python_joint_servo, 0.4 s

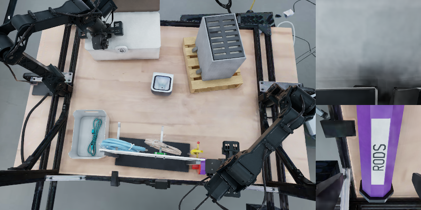R joints 51 118 99 -78 -11 51, -302 -250 98, -2 -22 -97, 100 -3 -1, 77. L joints 46 84 57 -47 -7 133, 230 261 101, 27 -9 -96, -6 99 -11, 3. Camera -307 12 942, 27 2 -96, 5 -100 0
right.servo_j([0.887, 2.058, 1.720, -1.358, -0.198, 0.893])
right.gripper.move(0.077)
left.servo_j([0.802, 1.473, 0.995, -0.829, -0.130, 2.318])
left.gripper.move(0.003)

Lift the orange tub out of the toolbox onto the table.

right.gripper.move(0.078)
left.servo_j([0.805, 1.409, 1.257, -1.130, -0.111, 2.311])
left.gripper.move(0.000)
